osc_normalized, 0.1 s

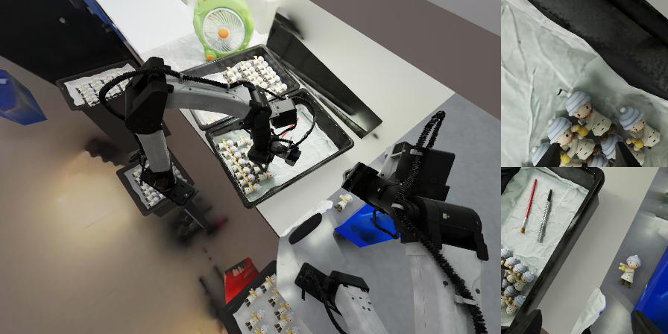R 237 -207 226, 51 30 -81, 10 -95 -29, 70. L 219 38 88, -13 -30 -94, -98 -10 17, 42. Camera -84 -90 721, 38 24 -90, 54 -84 0

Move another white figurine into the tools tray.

[0.000, 0.000, 0.000, 0.000, 0.000, 0.000, -0.49, -0.004, -0.009, -0.015, 0.003, 0.002, 0.003, 0.07]
